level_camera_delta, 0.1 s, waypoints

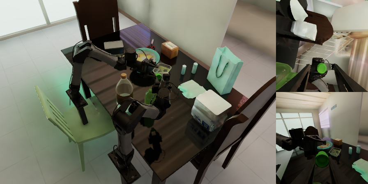R 122 750 833, -12 -15 98, 98 14 14, 32. L 108 761 906, 88 0 -48, 11 -98 19, 61. Camera 1038, 0 72 69, 100 0 0

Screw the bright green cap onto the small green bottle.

R500500500500501500483 L505495470499500500499
